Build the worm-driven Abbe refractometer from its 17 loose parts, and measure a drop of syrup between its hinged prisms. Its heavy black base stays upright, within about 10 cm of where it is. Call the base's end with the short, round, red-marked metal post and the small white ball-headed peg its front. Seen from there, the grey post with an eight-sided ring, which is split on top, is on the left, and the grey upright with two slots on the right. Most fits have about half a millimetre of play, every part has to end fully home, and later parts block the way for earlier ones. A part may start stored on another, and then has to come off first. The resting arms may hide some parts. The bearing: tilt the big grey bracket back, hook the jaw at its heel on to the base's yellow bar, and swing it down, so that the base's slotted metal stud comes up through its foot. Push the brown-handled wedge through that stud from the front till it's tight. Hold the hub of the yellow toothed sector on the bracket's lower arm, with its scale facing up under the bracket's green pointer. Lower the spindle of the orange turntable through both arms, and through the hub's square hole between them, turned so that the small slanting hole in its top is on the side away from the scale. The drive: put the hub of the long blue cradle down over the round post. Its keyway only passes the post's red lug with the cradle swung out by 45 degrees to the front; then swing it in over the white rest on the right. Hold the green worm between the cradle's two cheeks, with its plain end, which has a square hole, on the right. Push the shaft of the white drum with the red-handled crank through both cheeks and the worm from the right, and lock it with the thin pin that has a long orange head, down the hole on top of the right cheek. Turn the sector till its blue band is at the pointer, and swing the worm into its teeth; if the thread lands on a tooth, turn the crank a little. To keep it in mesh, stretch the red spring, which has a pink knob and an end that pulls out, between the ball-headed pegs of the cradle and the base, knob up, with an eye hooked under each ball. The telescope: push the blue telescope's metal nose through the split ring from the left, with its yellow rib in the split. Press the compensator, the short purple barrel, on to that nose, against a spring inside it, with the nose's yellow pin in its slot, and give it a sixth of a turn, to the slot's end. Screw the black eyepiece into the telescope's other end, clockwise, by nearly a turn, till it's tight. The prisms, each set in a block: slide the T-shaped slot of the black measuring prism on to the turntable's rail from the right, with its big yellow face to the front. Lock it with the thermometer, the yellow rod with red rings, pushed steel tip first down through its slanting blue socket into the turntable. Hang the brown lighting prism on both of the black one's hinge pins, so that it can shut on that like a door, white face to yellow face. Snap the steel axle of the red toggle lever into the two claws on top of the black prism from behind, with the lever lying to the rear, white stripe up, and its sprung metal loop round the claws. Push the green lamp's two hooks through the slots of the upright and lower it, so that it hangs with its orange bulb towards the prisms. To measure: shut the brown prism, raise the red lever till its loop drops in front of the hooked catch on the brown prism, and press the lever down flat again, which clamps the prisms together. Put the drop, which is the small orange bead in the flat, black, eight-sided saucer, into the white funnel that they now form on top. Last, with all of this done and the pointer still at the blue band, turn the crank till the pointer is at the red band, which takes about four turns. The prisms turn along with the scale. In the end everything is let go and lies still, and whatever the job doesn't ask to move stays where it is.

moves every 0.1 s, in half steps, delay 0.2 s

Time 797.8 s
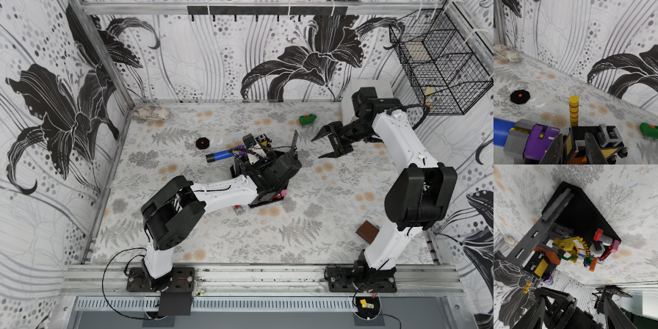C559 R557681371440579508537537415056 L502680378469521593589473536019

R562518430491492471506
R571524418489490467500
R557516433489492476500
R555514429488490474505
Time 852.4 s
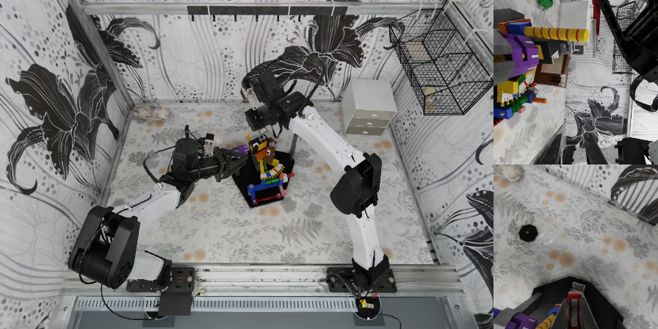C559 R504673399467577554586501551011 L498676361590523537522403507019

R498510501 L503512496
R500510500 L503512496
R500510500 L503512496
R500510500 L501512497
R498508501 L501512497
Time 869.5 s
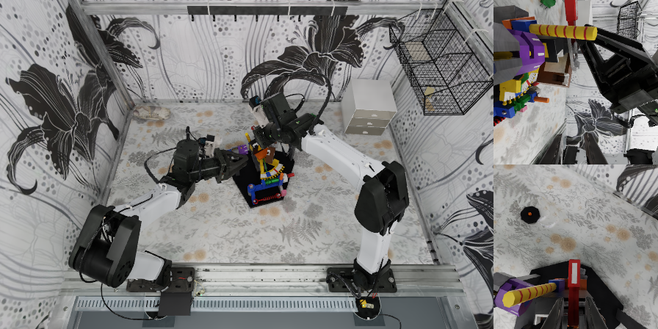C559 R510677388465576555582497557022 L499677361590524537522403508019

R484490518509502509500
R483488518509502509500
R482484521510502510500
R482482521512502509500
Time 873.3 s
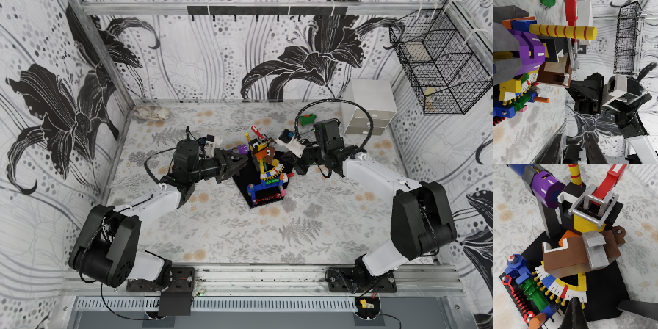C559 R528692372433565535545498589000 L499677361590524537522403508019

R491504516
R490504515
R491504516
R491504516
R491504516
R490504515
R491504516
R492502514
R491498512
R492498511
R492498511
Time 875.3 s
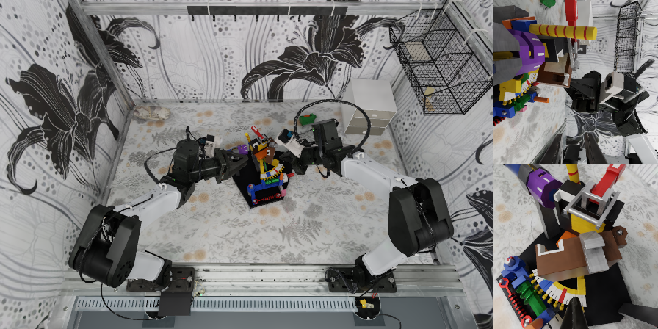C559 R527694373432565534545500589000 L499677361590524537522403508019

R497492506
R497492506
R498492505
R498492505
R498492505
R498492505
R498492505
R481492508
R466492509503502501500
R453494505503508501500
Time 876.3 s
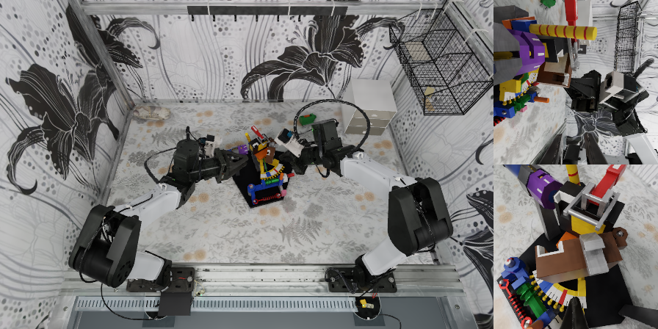C559 R527693373431564535545500589000 L499677361590524537522403508019

R451496502502516499500
R471498505502518499500
R480500513501522497500
R484504516501522497500
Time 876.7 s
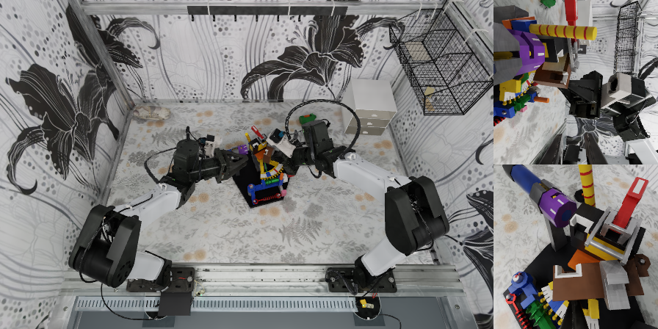C559 R518692372430563535546501589000 L499677361590524537522403508019

R480506513503520496500
R484504513503516496500
R491504516503516496500
R493502520503516496500
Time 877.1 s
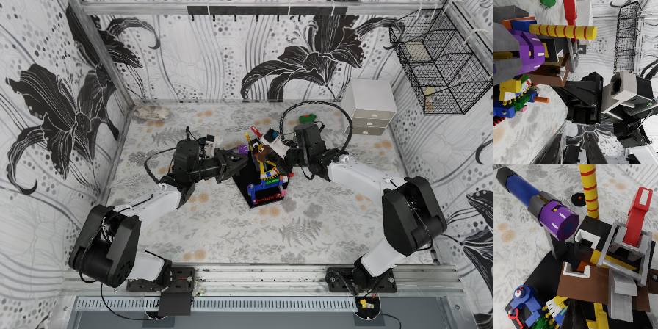C559 R514692372433563539551501586000 L499677361590524537522403508019

R488498520504516498500
R487496518505514497500
R488494520505512497500
R490492524505510497500
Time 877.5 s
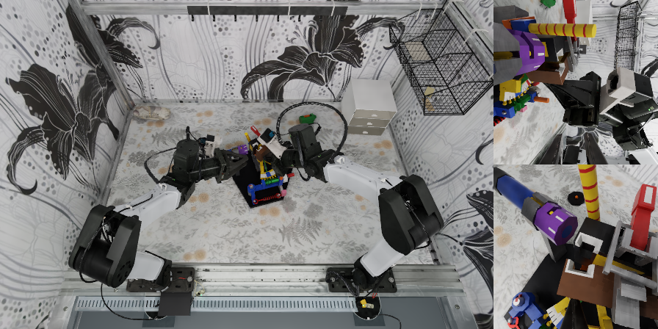C559 R513693373435564541555502583000 L499677361590524537522403508019

R494494522506510499500
R498494517505508497500
R500496512505506497500
R500498512505506497500
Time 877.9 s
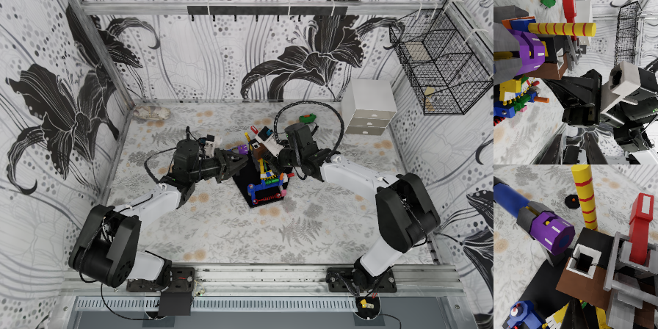C559 R511693374436563543557502582000 L499677361590524537522403508019

R501498511505504497500
R499498510505504497500
R499498510505504497500
R500498509505504497500
R500498509505504497500
R500498509505504497500
R500498509505504497500
R500498509505504497500
R500498509
R499498507
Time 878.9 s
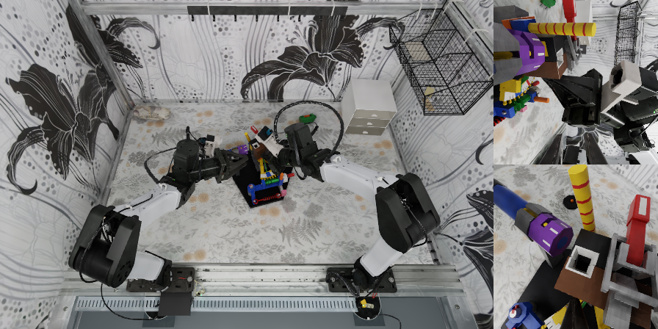C559 R511693375437563545558501581000 L499677361590524537522403508019

R499498507
R500498504
R500498504
R500496504
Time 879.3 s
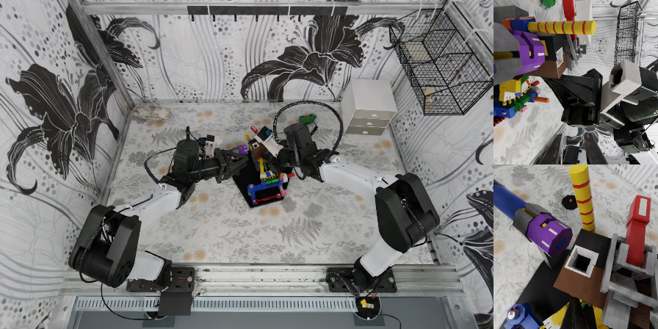C559 R511693375437564545559500581000 L499677361590524537522403508019

R500496504
R500496504
R500496504
R500496504
R500496504
R507492501500502500500
R511490496499504498500
R517488493
R517486493
R518484488
R520480482497504499500
R523478479
R525482475496504497500
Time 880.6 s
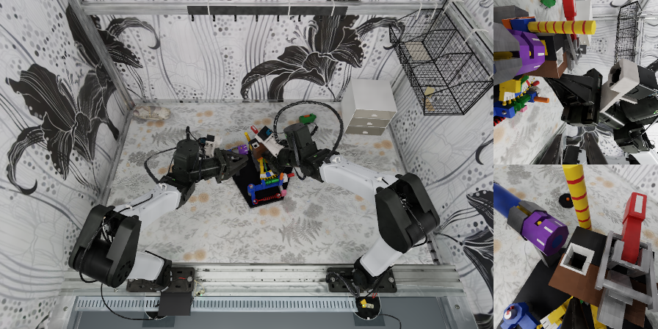C559 R512693375439564547560499580000 L499677361590524537522403508019

R522490477494502497500
R520500478494502497500
R516506480492502498500
R516504482495500498500
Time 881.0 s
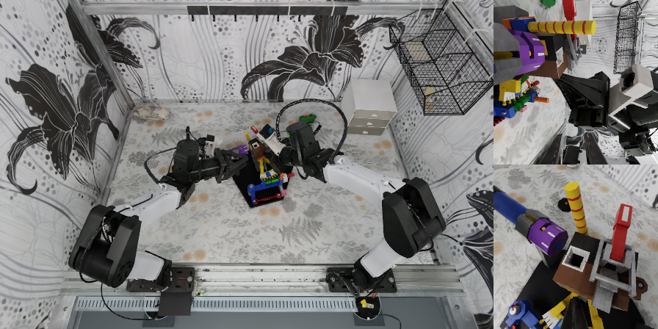C559 R513690374439563548561498580000 L499677361590524537522403508019

R516504482495500498500
R516504482495500498500
R515504481495500498500
R515504481495500498500
R515504481495500498500
R515504481495500498500
R515504481495500498500
R511504483495500498500
R508504489
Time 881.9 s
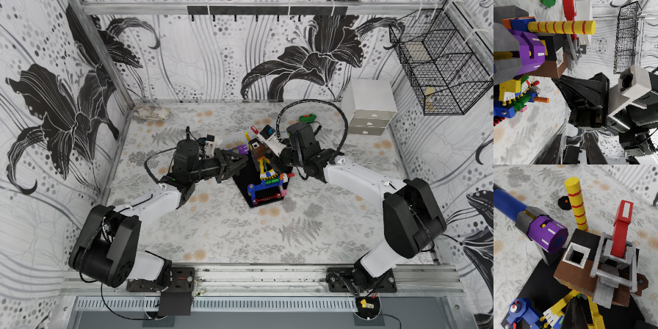C559 R514689373440564548561498579000 L499677361590524537522403508019

R503506494
R502506495
R503504496
R503504496
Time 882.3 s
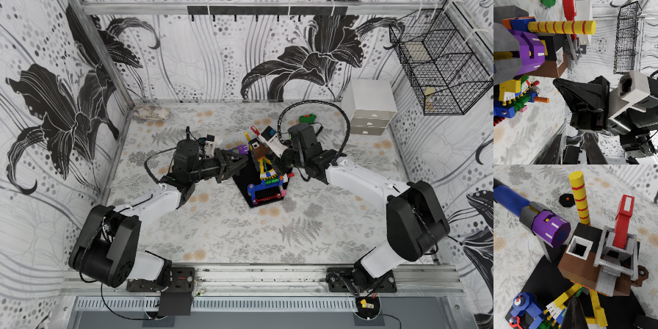C559 R515689372440565547561499579000 L499677361590524537522403508019

R501504497
R501504497
R501504497
R501504497
R501504497
R501504497
R501504497
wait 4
R525488487 L491494505508492507500
R550476475 L483486511518486513500
R572448465 L506488531537474521500
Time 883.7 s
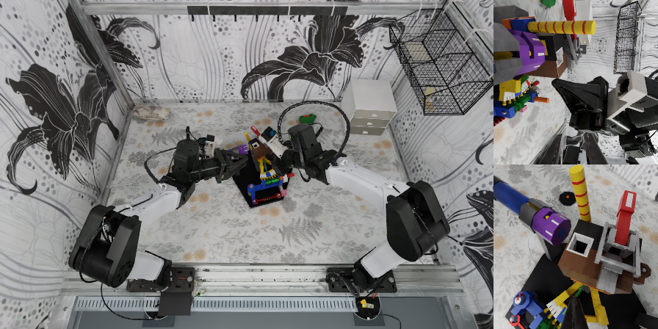C559 R516690372440565546561499579000 L498678361590524537523403508019

R579426461501498502500 L529488550552464529500
R555404475500500504514 L550498559561454533492
R532396487496502505505 L550498571567446532492
R502384508493502504500 L539496568571436530492
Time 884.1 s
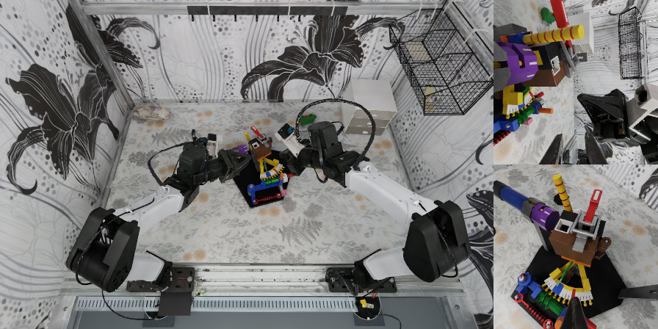C559 R529679368441563550565500576003 L504679363583527549534406495016

R488376516493504504500 L533488561573430526495
R481382524489510504509 L523486542572424520490
R480404529482514501509 L513490525570420516493
R468426542474522494511 L490498519559424509500
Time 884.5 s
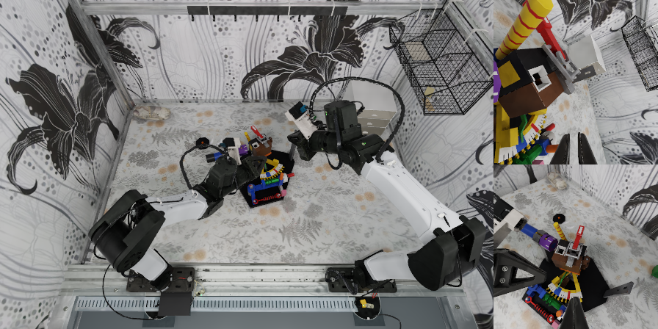C559 R529655371439558554567501574004 L516686367565522573553418478000

R461438553471530488506 L469502519548430504500
R451498565471534480508 L457490535535444497500
R452558571470536473506 L453480548526458493500
R462616559469532469508 L463474545519474492500
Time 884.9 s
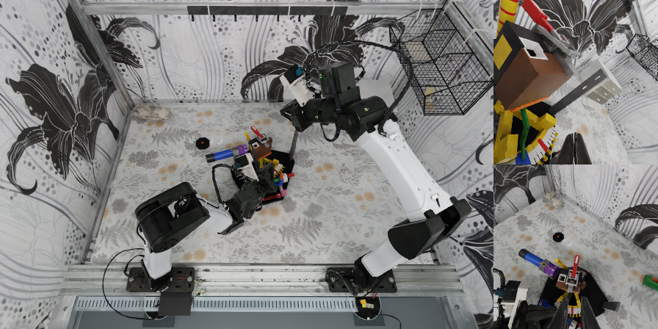C559 R520637381443561556573506568016 L518693367541509591567429477000

R466634555475526470505 L471480539513484495500
R475624541484520475500 L479490525508490498500
R474602537494514481500 L487496514504494500500
R474592532500510487500 L490500507
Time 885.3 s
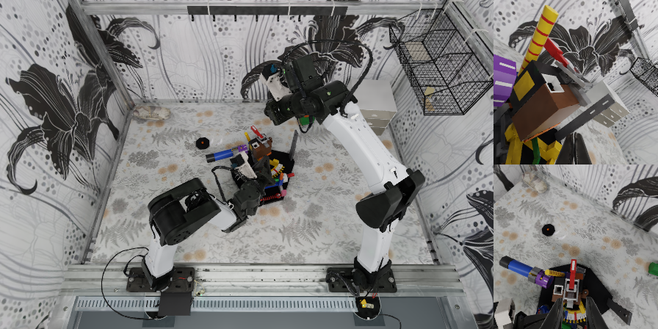C559 R514655388459576551581506558023 L515690373533500595566428478000

R470588532501508490500 L490500507
R470580532503506494500 L490502507
R467570532506504494500 L490502507
R468558529507504496500 L490502507
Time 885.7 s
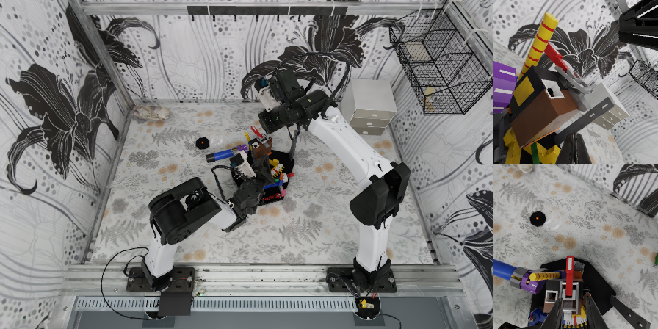C559 R511667389465580549583503555023 L515689373533500595566428477000

R469550526507504496500 L490502507
R470542525505502497500 L490502507
R475540525505502497500 L490502507
R480534522 L492502507
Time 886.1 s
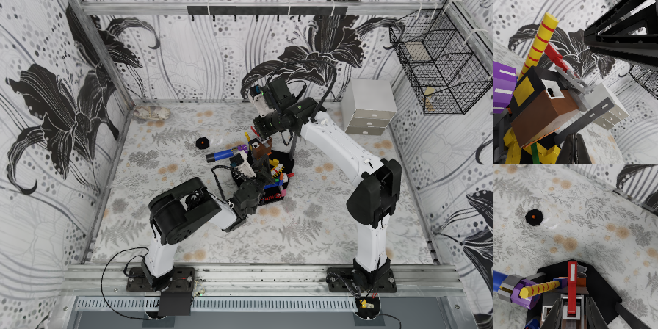C559 R508673391465579550584502555023 L515689373532500595566428477000

R484530518 L496504505
R485526515
R487524514
R489526513
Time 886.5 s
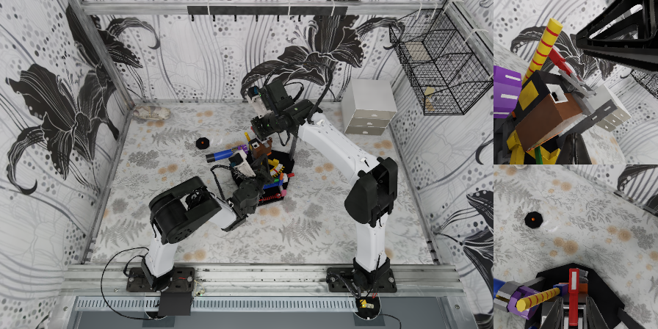C559 R507674392465579551584502555023 L514690374531500595567429478000

R489526513
R489526513
R489526513
R489526513
R489526513
R491522509
R494508506
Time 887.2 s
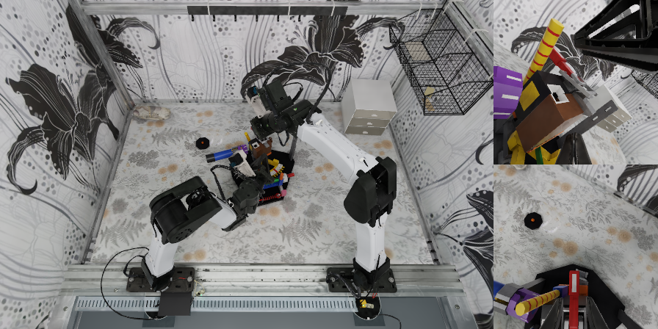C559 R507676393466579551584501554023 L514690374531499595567429478000

R497496504
R499494503
R499494503
R499494503
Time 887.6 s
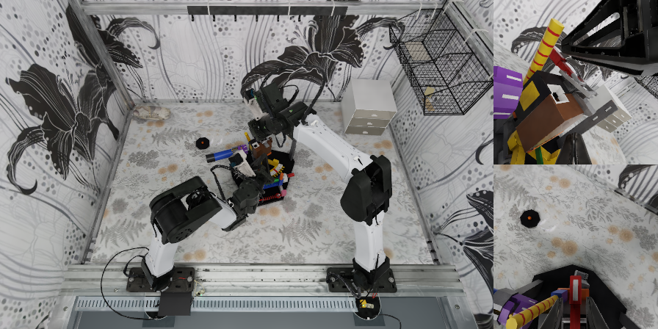C559 R506678393467579551584500554023 L514690374531499595567429478000

R500494500
R501494502
R498494501
R501494502
R501494502
R498494501
R498494501 L497500504
R500494500 L493500508
R501494502 L492500511
R498494501 L493500513
R498494501 L495500512
R500494500 L498500508
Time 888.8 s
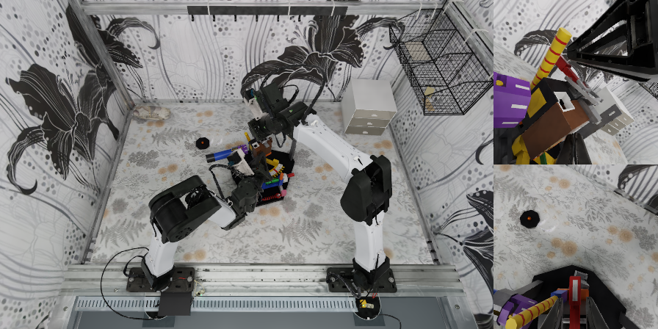C559 R506678393467579551584500554023 L512690376529499596567429479000

R501494502 L497500506
R498494501 L496500505
R498494501 L496500505
R501494502 L496500505
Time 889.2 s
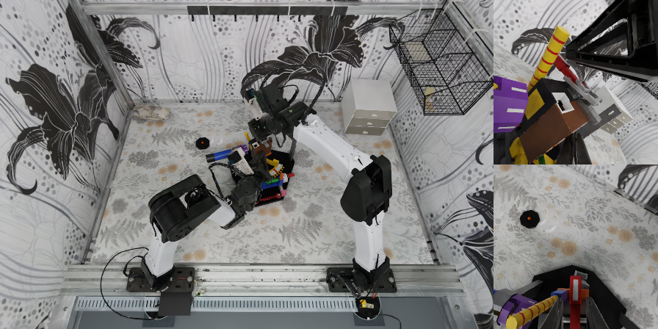C559 R506678393467579551584500554023 L512690376531499595567429478000

R501494502 L496500505
R498494501 L496500505
R498494501 L496500505
R500494500 L495500503
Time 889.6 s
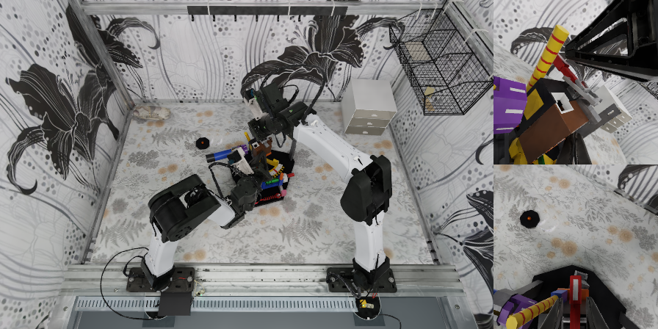C559 R506678393467579551584500554023 L513690376532499595566429477000

R501494502 L495502503
R498494501 L495502503
R498494501 L495502503
R498494501 L495500503
R501496502 L495502503
R500494500 L495502503
R497506511 L496502502
R494514519 L496502502
R494520522501502502500 L495502503
R494518522 L495502503
R495506521 L496502502
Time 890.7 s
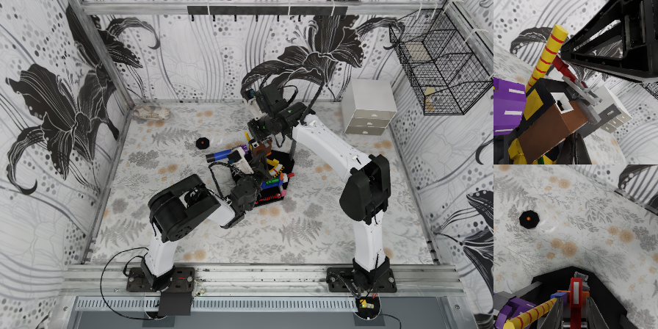C559 R505681394468580551584500554023 L513689376532499595566429477000

R495500521 L495502503
R496498518 L495502503
R494498519 L495502503
R495498521 L496502502
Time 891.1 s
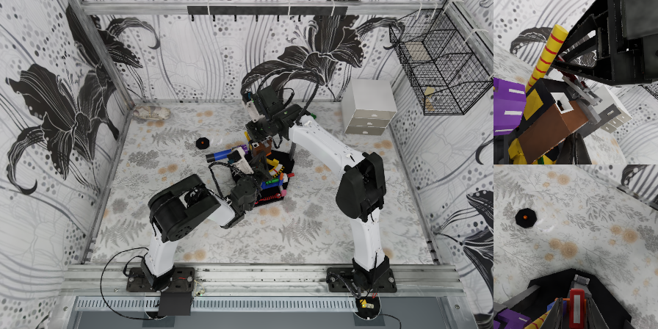C559 R504684396468580550584500554023 L513689376532499595566429477000

R497496520 L495502503
R498492517 L496502502
R499486514 L496502502
R500484512 L496500502
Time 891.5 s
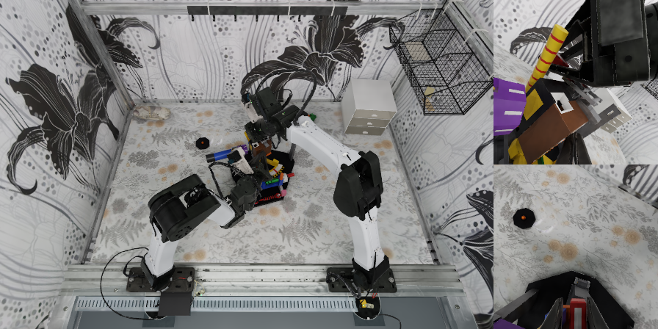C559 R503686397468580550584500554023 L513689376532499595566429477000

R501484511 L496502502
R501486511 L496502502
R501486511 L496502502
R501486511 L496502502
R501486511 L496502502
R501486511 L496502502
R499488507 L496502502
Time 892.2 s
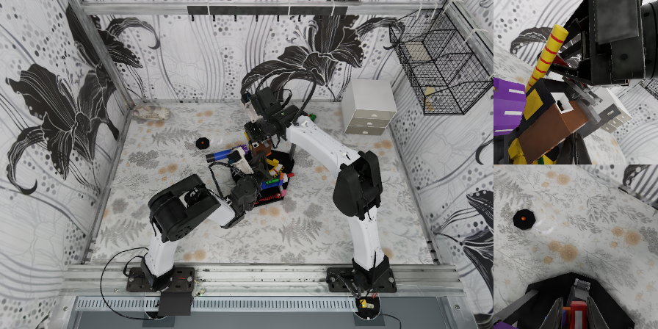C559 R503686397468580551584500554023 L513689376532499595566429477000

R501492506 L496502502
R501492506 L496500502
R500494504 L496500500
R500494504 L496500500
R500494504 L496500500
R502494504 L496500500
R502494504 L496500500
R502494504 L496500500
R502494504 L496500502
R502496504 L496500502
R500496504 L496502502
R499496503 L496500502
R499496503 L496500500
L496500502
L496500502
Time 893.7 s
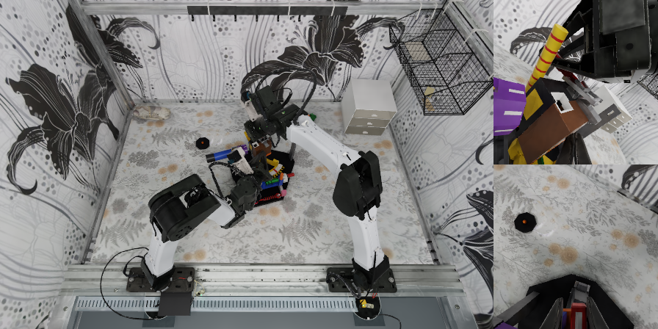C559 R503685398467579552584500554023 L513690376532499595566429477000

L496500502
hold
R501498502500500500485 L496500502
R501500502500500500485
R500500500500500500492
R499502498
hold
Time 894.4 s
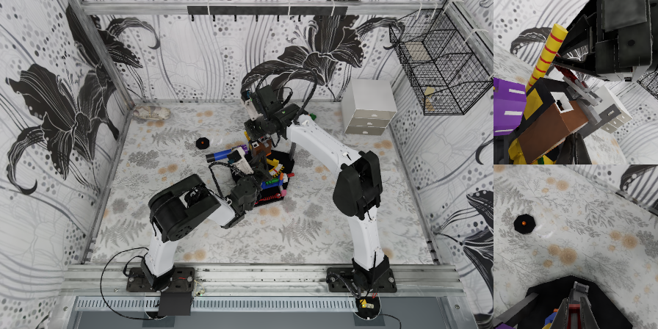C559 R503684398467579552584500554012 L513690376532499595566429477000

hold
R499502498498498501505
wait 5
R500492496504500503500
R500484491509498504500
R500476488514498508500
R503466485517498511500
R505458484519500510500
R505452484520500512500
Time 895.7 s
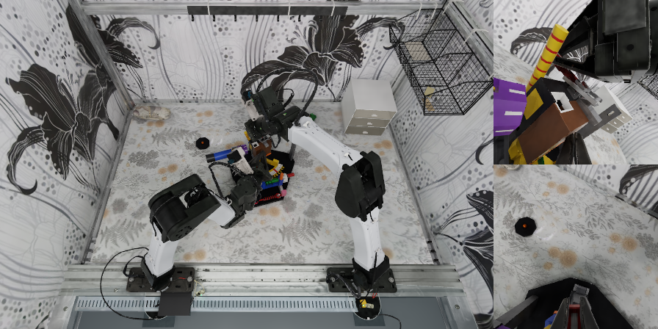C559 R503684398465576555584500554012 L513690376532499595566429477000

R509448479520500512500
R513442477523500513500
R516440471522500511500
R517436468522498511500
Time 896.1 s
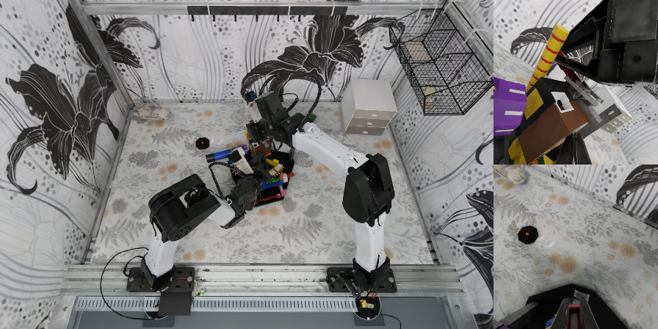C559 R503682398461569561585501553012 L513690376532500595567429477000

R517436464522498511500 L496498502
R519438460522498511500 L496498502
R520448457519498510500 L496498502
R518456458517498507500 L496498502
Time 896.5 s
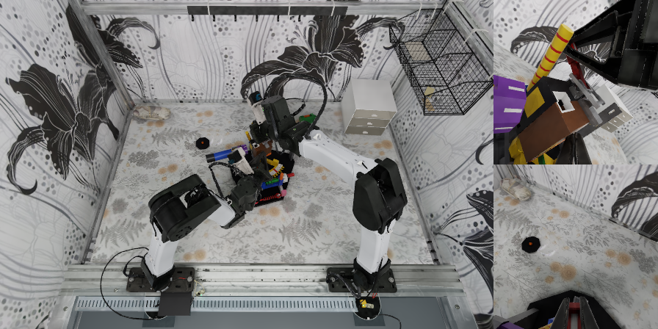C559 R505677397456559568585501553012 L513690376532500595567429477000

R517466461514498504500 L496498502
R515474465514498504500 L496498502
R515476465514498504500 L496498502
R515478465514498504500 L496498502
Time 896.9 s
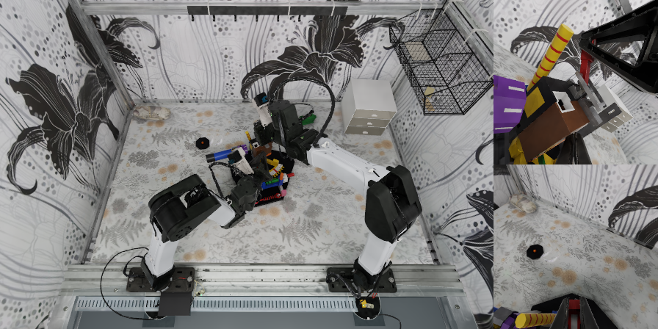C559 R507673394453551572584502554012 L513690376532500595567429477000

R514480467509498500500 L496498502
R510484472
R507488476
R508488477
